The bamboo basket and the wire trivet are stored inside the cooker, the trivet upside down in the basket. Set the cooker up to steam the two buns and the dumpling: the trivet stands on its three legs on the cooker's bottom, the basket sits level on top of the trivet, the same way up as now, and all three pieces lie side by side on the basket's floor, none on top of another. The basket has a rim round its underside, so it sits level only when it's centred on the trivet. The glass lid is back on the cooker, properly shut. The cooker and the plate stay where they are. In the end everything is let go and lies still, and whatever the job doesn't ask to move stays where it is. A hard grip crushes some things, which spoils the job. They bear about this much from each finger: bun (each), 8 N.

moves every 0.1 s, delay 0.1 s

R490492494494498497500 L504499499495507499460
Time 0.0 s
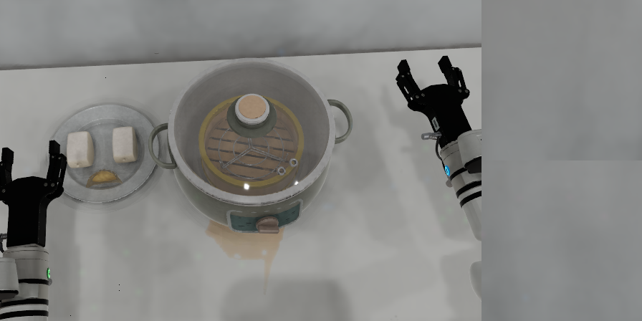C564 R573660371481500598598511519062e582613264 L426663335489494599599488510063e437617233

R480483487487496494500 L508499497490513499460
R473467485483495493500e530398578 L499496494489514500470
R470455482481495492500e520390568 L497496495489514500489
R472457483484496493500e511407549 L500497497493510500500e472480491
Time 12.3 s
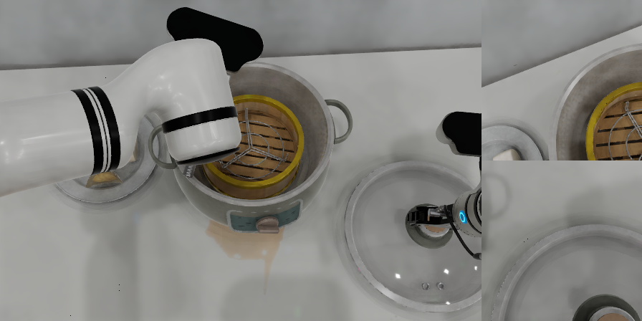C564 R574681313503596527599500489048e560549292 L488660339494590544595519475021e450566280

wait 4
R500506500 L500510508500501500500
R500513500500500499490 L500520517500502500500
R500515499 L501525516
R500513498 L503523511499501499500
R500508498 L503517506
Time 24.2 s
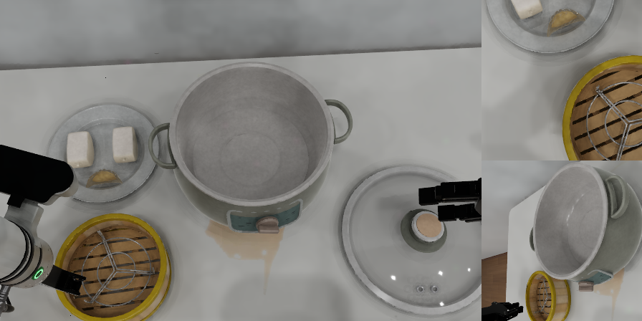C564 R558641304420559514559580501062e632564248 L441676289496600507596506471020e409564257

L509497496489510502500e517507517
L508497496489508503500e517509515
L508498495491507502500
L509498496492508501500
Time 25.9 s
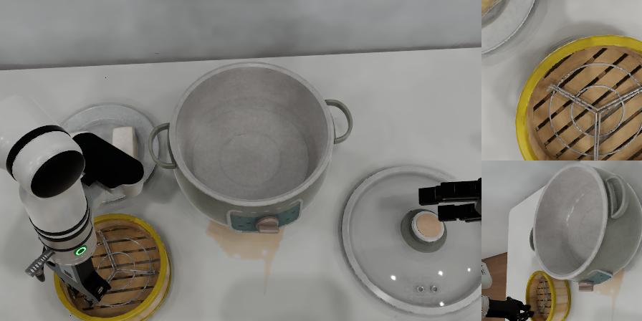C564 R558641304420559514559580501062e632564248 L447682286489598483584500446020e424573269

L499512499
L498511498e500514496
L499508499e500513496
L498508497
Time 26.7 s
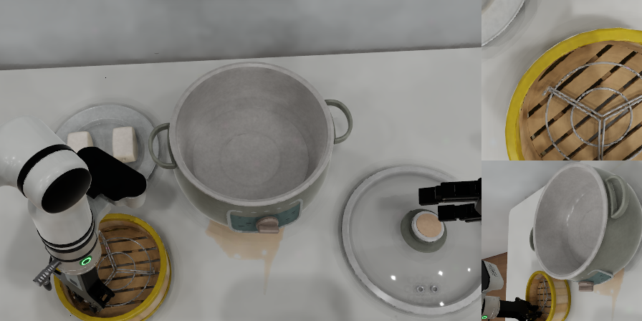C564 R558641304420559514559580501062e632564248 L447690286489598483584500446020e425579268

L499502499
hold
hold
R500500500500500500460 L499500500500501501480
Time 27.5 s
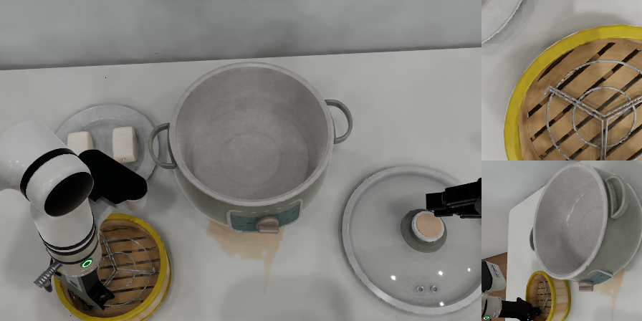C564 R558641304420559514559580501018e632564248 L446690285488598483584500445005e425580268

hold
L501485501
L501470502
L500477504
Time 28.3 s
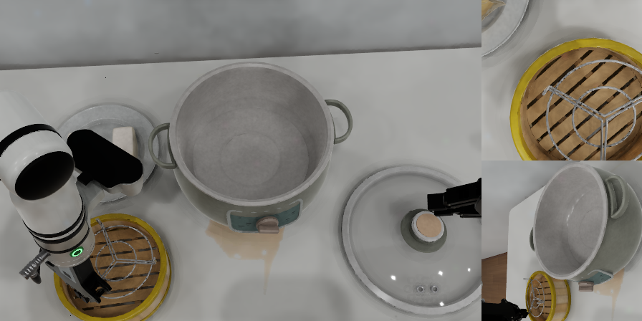C564 R558641304420559514559580501016e632564248 L449676286492599485583498444005e420571267

L516479508511504488497
R499500500 L518486506512505487497
R497499500500500502500 L517489506512504487497
R484491499500498508500 L518490506511504487497
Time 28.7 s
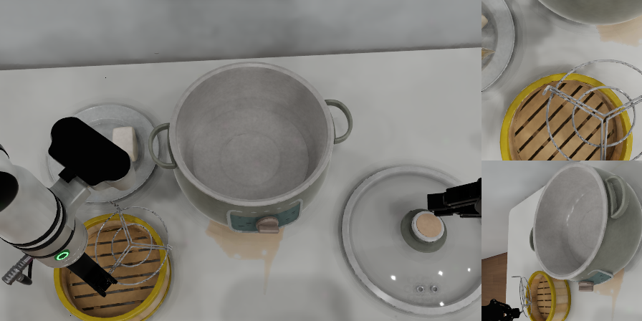C564 R558641304420559514559580501016e632564248 L456669288506600497579494439005e412565261

R473483497499497514500 L516490506511504487497
R478487497499498510500 L509494504507503492497
R477487498499498510500 L510495503507503492497
R471483497500497514500e494527501 L518491506510504488497
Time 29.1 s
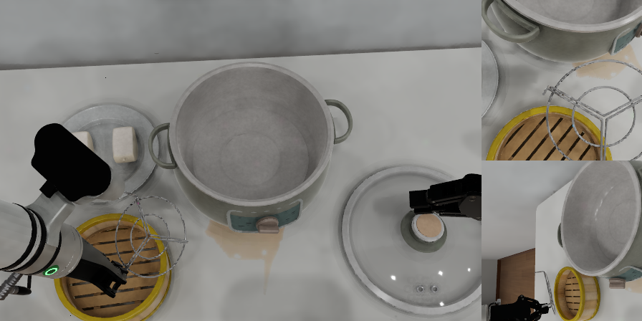C564 R550636303412547511547588501016e631570249 L463665290524596511573489433005e404565251

R479487498500498510500e495523499 L511494503507502492497
R481491496498498509500 L509495502507502492497
R477487496499498512500 L518491505510504488497
R471483497499497514500 L520490505511504486497
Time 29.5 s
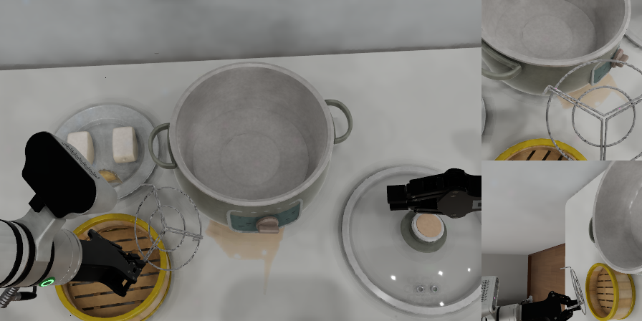C564 R542631302406533508533594501016e629578250 L470662293539590521567488427005e400567243

R473484497499497513500 L520490504511504486497
R474485498500498512500 L521490504510503485497
R476486497499498511500e488524501 L521490505510503485497
R476487498499498509500e487523501 L521491506510503485497
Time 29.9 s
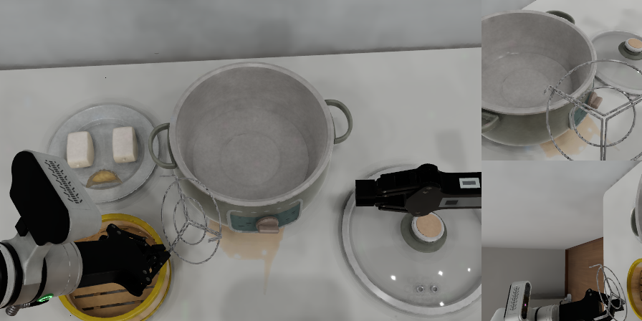C564 R531625301401516505516599501016e625587252 L479657295557576531558490419005e397573232

R476491497500498508500 L522491504509503484497
R476493497500498507500 L523492503508502484497
R475492499500499506500 L524492502508503483497
R475493499500499505500 L525491502509504483497
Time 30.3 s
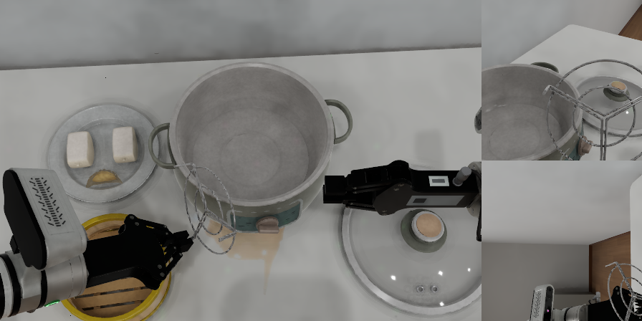C564 R522621301400506503506600501016e621594253 L487653298573557538550494414005e401587222

R477494498500499504500 L525491502508503484497
R484496499 L518493500504502489497
R487498499 L514493501504502491497
R487499499500499501500e493509501 L512493503506502492497
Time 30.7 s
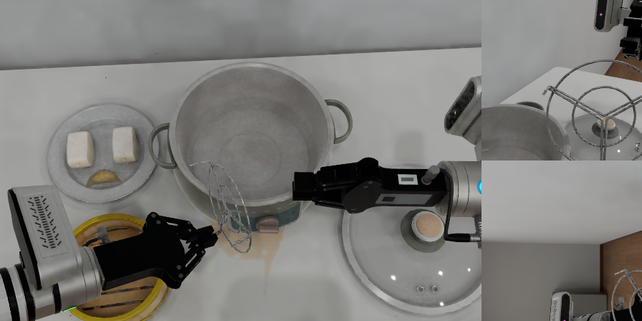C564 R515619301400501503501600500016e617597254 L494650298583539539544495410005e409601216

R487499499e492509501 L513495502504502492497
R489499499 L510495502503502494497
R491500500 L508495502503502495497
R492499499 L508495502503502495497
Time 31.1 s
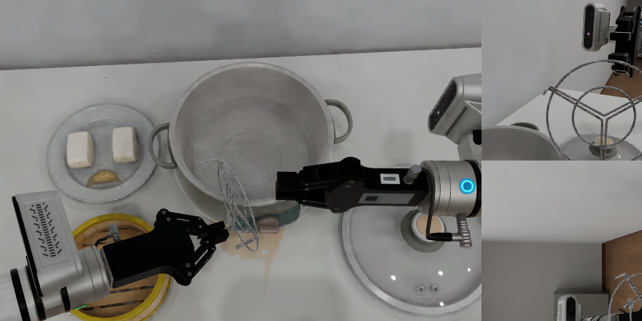C564 R511619301400500502500600500016e615600255 L498648299587530539541497409005e414606216

R492499499 L509495502503501495497
R491500499 L509495503504501495497
R493500499 L506496502503501496497
R496500499 L503498501
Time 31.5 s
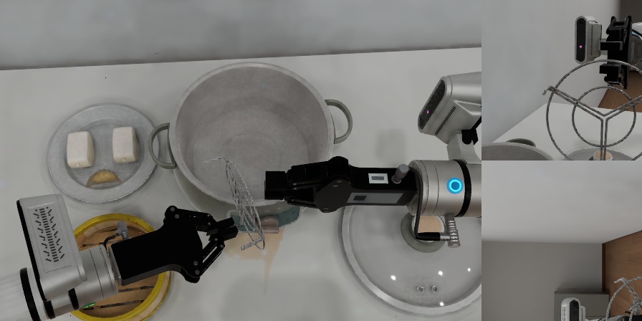C564 R508619301400500502500600500016e614600255 L501647300590523538539500408005e417609217

L502498501
hold
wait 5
R493499500
R488499501499499499500
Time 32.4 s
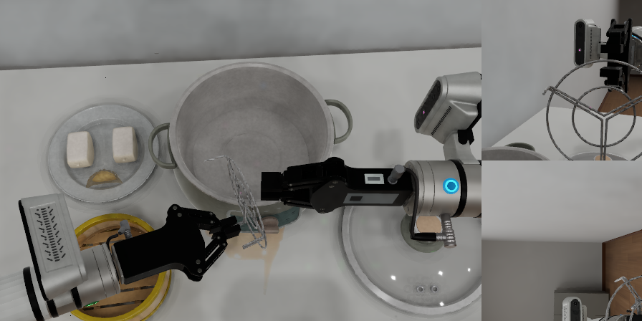C564 R507619301400501502501600500016e614601256 L501646300590521538539500408005e418610218

R490498500
R492499500
R492500500
R492499499
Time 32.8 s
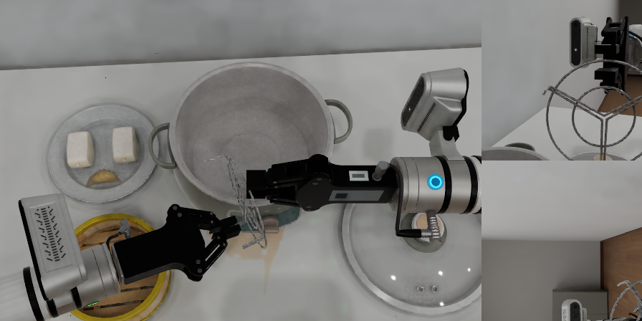C564 R503619301400501501501600499016e613601258 L501646300590521538539500408005e418610218

R495499500
R494499499
R493500500
R492499499
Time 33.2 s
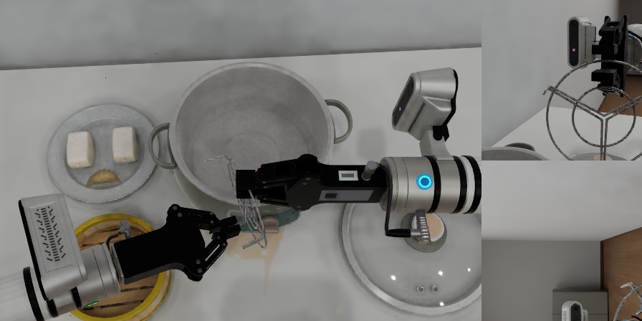C564 R501619301400501501501600499016e612601258 L501646300590521538539500408005e418610218

R495499500
R498499499
hold
hold
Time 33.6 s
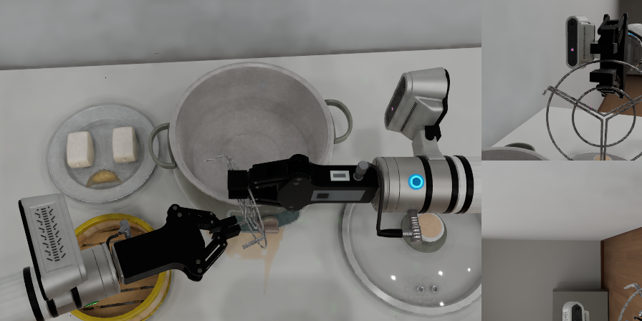C564 R499619301400501501501600500016e611602259 L501646300590521538539500408005e418610218

R501500500500500500485
R501500500500500500485
R500500500500500500494
hold
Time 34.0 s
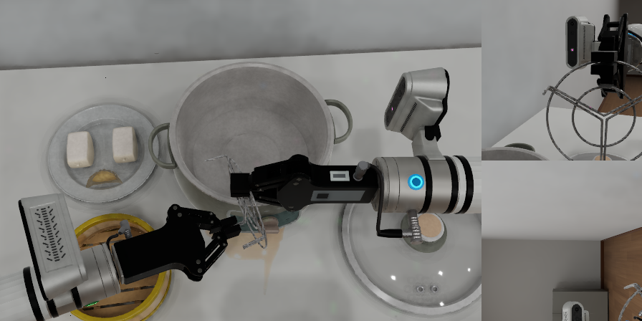C564 R499619301400501501501600500004e611602259 L501646300590521538539499408005e418610218

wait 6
L499500500500500500524
L499500499500500500524
L485497494500500500518
L472494488
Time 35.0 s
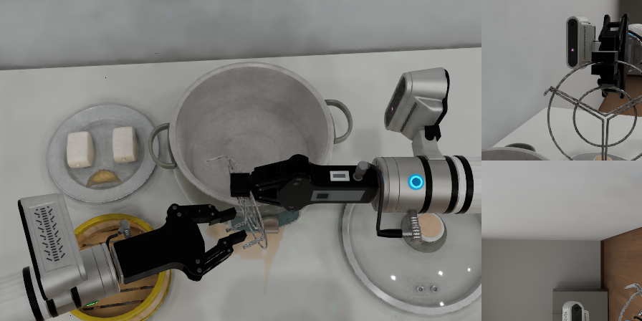C564 R499619301400501501501600500004e611602259 L501646300590521538539500408025e418609217

L477497491
L476505498498500506500
L470509504498501512500
L471509506500501512500
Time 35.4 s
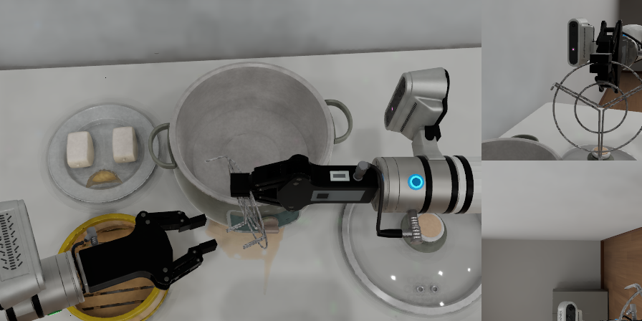C564 R499619301400501501501600500004e611601259 L491646298589525538539500408027e414606216

R500505504502499495498 L474513511500501514500
R500509508505499490498 L474518515498501518500
R500505507505499492498 L481512512499501513500
R500507508507498490498 L482511512500501513500
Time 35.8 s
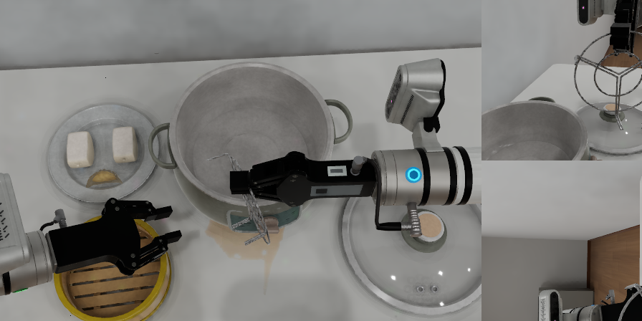C564 R499621303400509500509600503004e612598262 L480651303583543537538506408027e407599220

R500512511509498486498 L477517515498501517500
R500506510507498490498 L482510513500501513500
R500507509507498490498 L482510514501501513500
R499513511509498486498 L477517514498501516500
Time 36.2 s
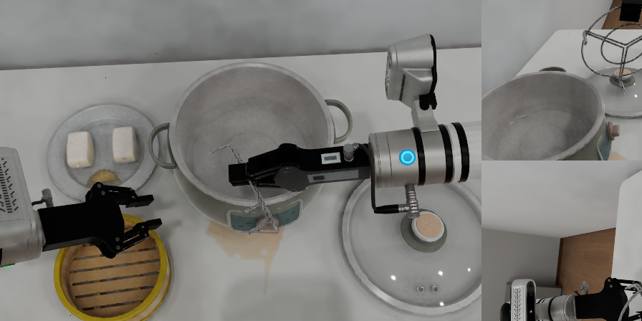C564 R499624306402522499522597511004e613592267 L474655307575556536536511407027e404593226

R499507510508499489498 L482510513500501513500
R500506510508498489498 L481510515500501513500
R500512512509498485498 L476517515498501517500
R499505511508498490498 L482509514500501512500
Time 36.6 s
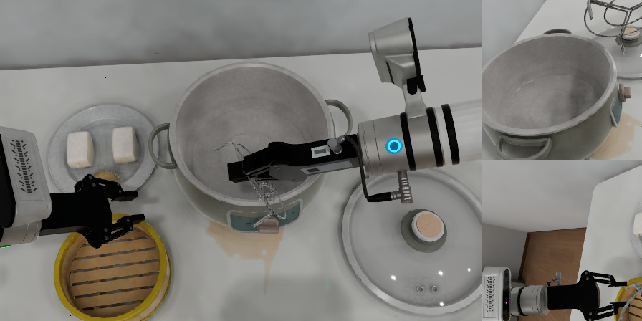C564 R499630310409541500540589521004e612583274 L465662312561572533532515407027e403587234

R499503511508498490498 L484507514501501511500
R500511513509498486498 L479514514499501514500
R499510516512497483498 L477513518500501516500
R498509517512497483498 L479511518500501515500
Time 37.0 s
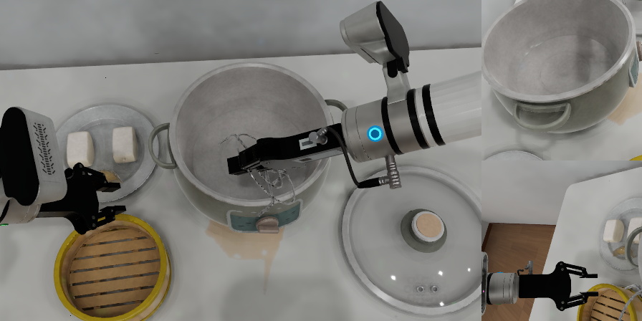C564 R499635314418557504555578530004e608572280 L458667318547583531528520406027e404583242

R497508517513496484498 L481511515499501514500
R496508517513496484498 L482510515499501513500
R496508516512496483498 L485509512499501511500
R495507516512495484498 L486509511499501510500
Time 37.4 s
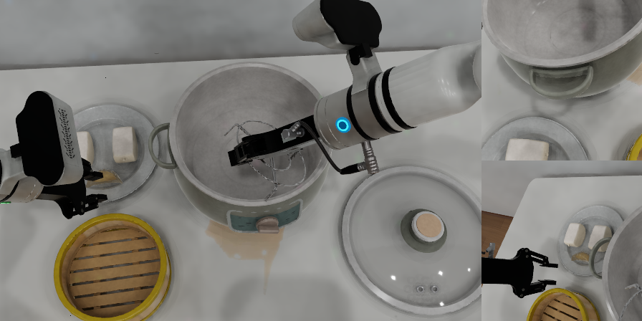C564 R500642320435575510571556542004e597558288 L449672324531590530523523406027e407579250

R494506517513495484498 L487509510499501510500
R494509515512496483498e450469506 L488509510500501510500
R492508514512495484498 L489508509500501509500
R491509514512495484498 L490508508499501508500
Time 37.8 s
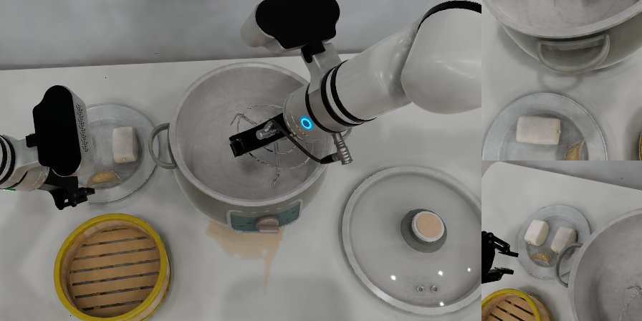C564 R501647326454587521581530550004e580547291 L444676328518594529519525405027e411578256

R492519514511495484498 L490508509499500508500
R491527514510495484498 L489508509499500508500
R493521507506496490498 L493505505499501506500
R492523503503497494498 L493506505499501506500
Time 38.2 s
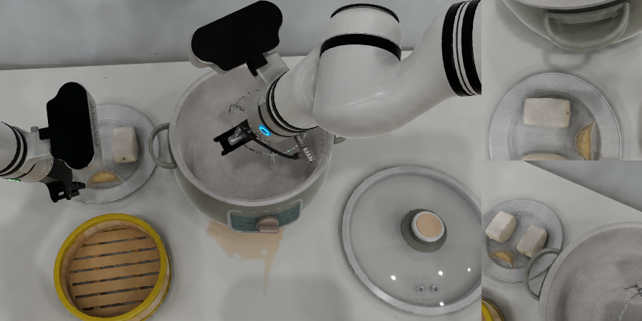C564 R499655333472591532582505557004e561546291 L439679331508596528516526405027e416578261

R495530507502499495498 L490508507499500508500
R497526504501499497498 L492506506500500506500
R497525500 L497503504500501504500
R497524503e489519499 L495504502499500503500
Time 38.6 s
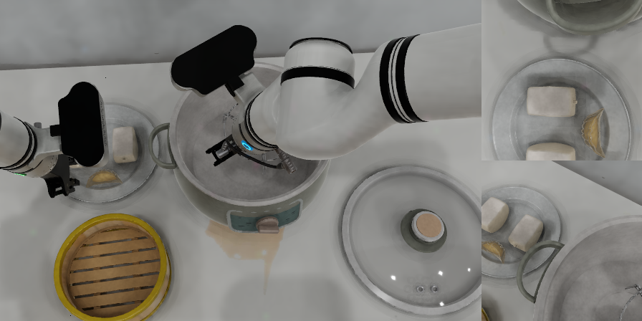C564 R498664335477591534581500558004e554553291 L436681333500596527513527405027e419579264

R497521501e490516498 L497503502
R496516500
R496514502
R498514501
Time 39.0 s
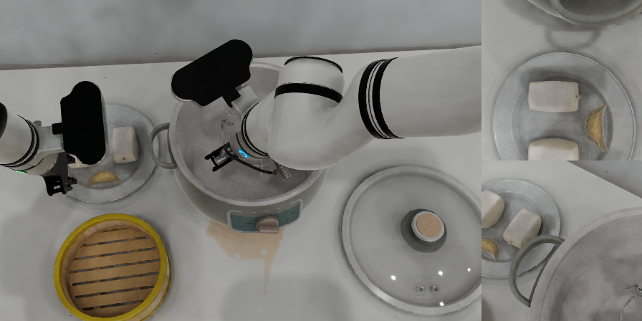C564 R497671337477591534581499558004e551559291 L435682334498596527513527405027e421579265

R498511499
R499509499
R498508501
R499508501
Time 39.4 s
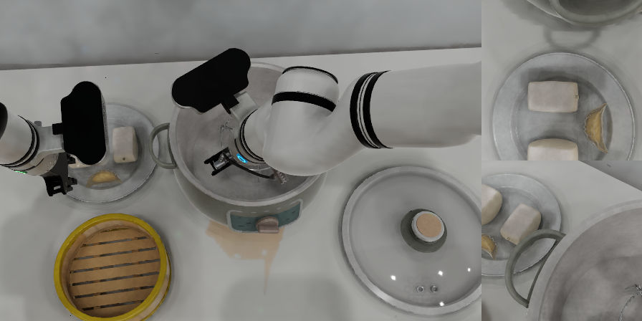C564 R496675337477591534581499558004e550563290 L435682334498596527513527404027e421579265

R498508500
R499507500
R499504499
hold
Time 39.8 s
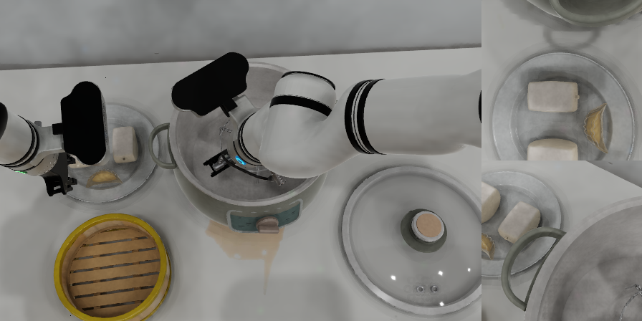C564 R496678338476591534581499558004e550566290 L435682334498596526513527404027e421579265

hold
hold
R500508500 L510506503500499501500
R500516500 L521512506
R500520499 L527516509501500499500
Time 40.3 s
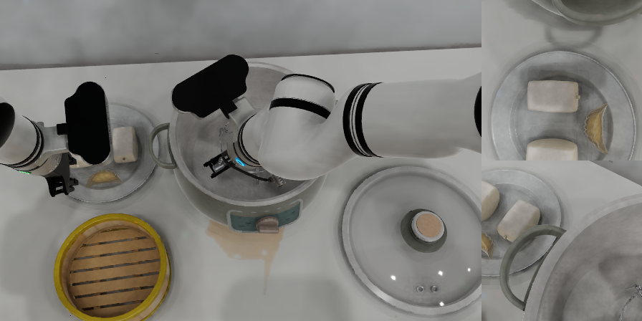C564 R496680338477591534581499558004e550568290 L436683335496596526514526405027e423580266

R499518498 L521516508
R499512498 L512512505500499500500
R499507498 L508511504
R499504500 L505512505
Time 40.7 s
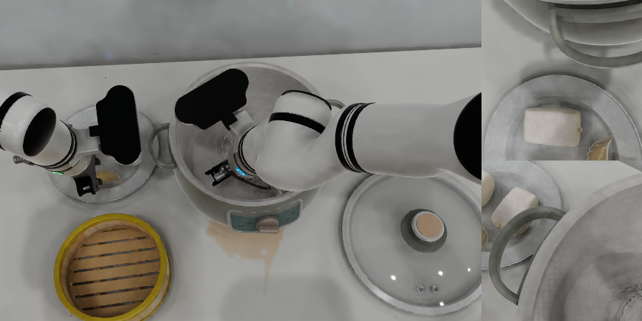C564 R496686338477591534581499558004e549574288 L443689337497596526515527405027e431584269

R500503500 L504512503
R500502500 L505508503
L504506503
L502506503
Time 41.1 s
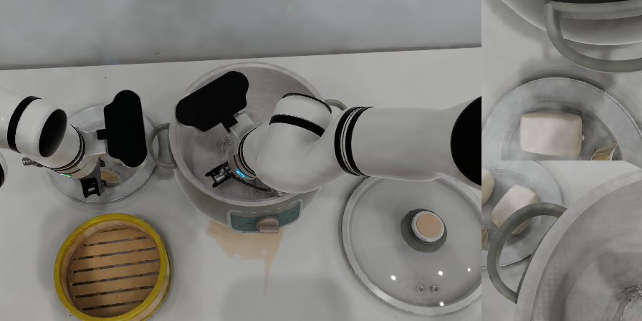C564 R496687338477591534581499558004e549575288 L444693338496596526515527405027e435587269

L502507503
L502507503
L503505502
L502502501
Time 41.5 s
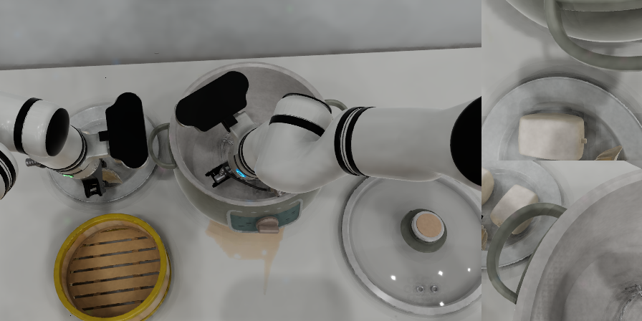C564 R496687338477591534581499558004e549575288 L443696339496596526515527405027e439589270

L502500501
hold
hold
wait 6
R500500500500500499514 L499502501500500500484
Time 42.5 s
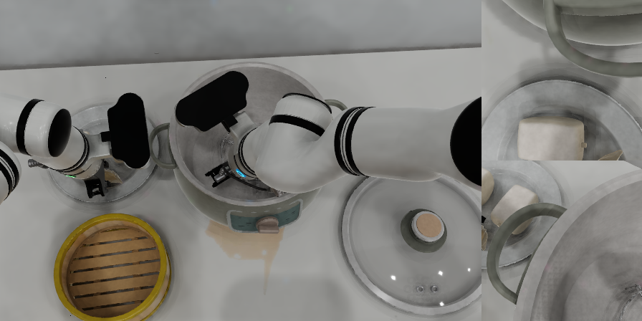C564 R496687338477591534581499558004e549575288 L444696339497596526515527405027e439589270

R500500500500500499513 L499503502500500500484
R499500499500500500509 L500503500500500499489
L502501500
hold
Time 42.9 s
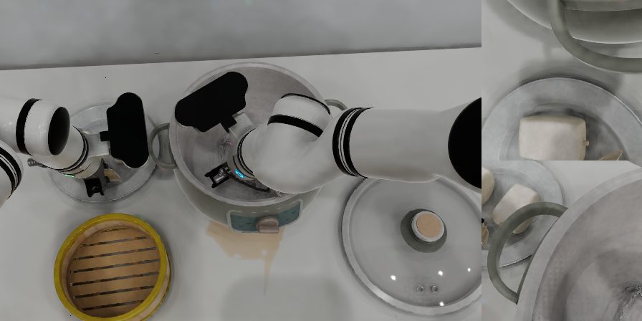C564 R496687337477591533581500558015e549575288 L444696340497596527515527405015e440590270

hold
R503489498 L500484498500499500505
R506480494 L500468498
R507464493 L496455493
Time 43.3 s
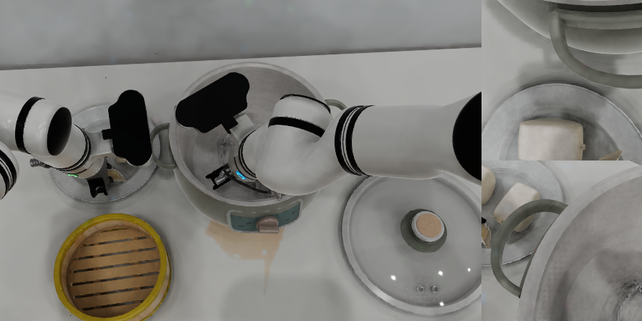C564 R497685336477592533582500557015e549571289 L446693339499596526517526405015e436587270

R509454493 L493450486
R508453496 L493464487
R508460498 L491480493
R507469498 L495491493
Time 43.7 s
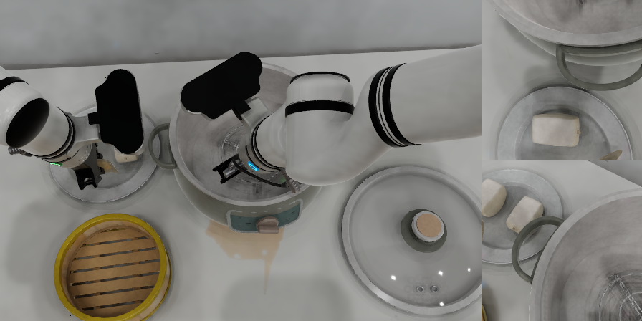C564 R500669332477592533581500558015e552554291 L446677335498596527516527405015e424577268

R506476499 L498493495
R504481498 L497497497
R503484498 L497499498
R503487498 L498500499
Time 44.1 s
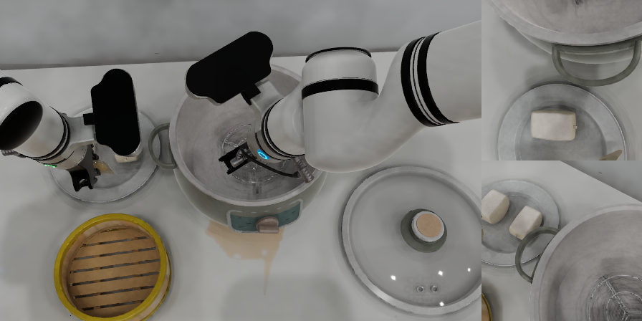C564 R502661331477591533581499558015e555546290 L446675333498596527516527405015e422575267

R503489498
R502491498e500490497
R501492498
R500492499
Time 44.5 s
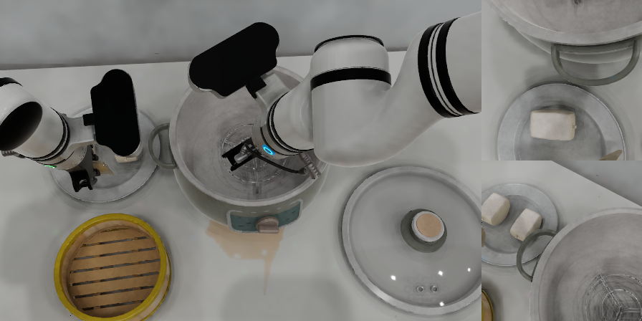C564 R504657330477591534581499558015e556541289 L446675333498596527516527405015e422575267

R500492498
R501494499
R501497499
hold
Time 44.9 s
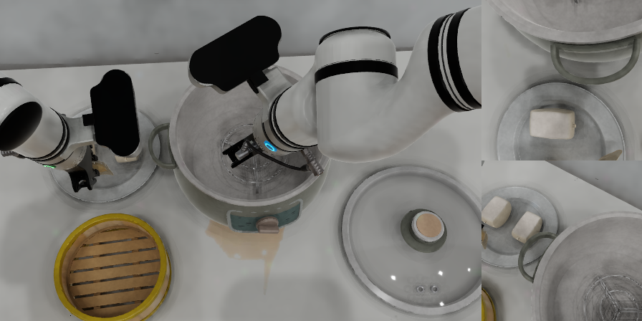C564 R504654330477591534581499558015e557539288 L446675333498596527516527405015e422575267

hold
hold
hold
R514500493499505500540 L503500486498501500500
R527501487498510500540 L506500473497502500500
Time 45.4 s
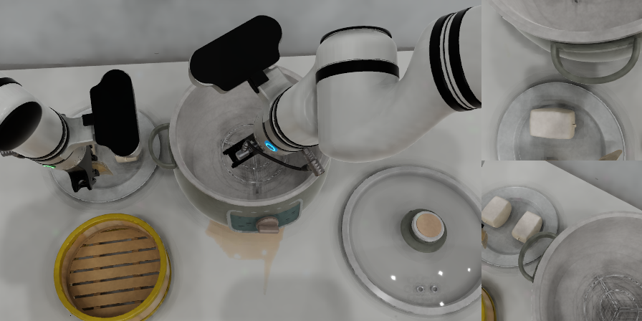C564 R504654330477591534581499558015e557539288 L446675333498596527516527405015e422575267

R533500485498510499535 L507500469496502500500
R529498485499510499516 L504500472497501500500
R531499485499510499506 L505499474497501500500
R530499484498509499500 L505500473496501500500
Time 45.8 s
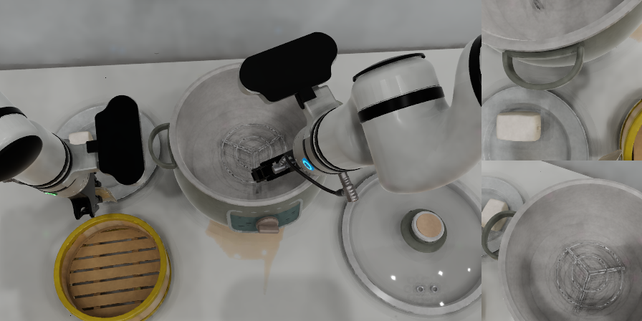C564 R518655323484593534591500541061e557532285 L448675321498598522514522403015e418573265

R532500485498510499500 L505500474497501500500
R533500486498511499500 L505500473497501500500
R535501485498511499500 L505500473497502500500
R536501485497512500500 L506499474497502500500
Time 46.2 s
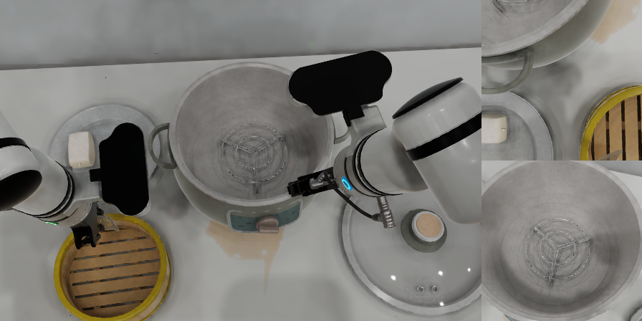C564 R531655317490594534597501526062e562529285 L450675310498598517512517402015e415572262

R535501485497511500500 L505500473497501500500
R535502485498512499500 L505500474497501500500
R535503484498512499500 L505500473497501500500
R534503484497511499500 L506499474497501499500
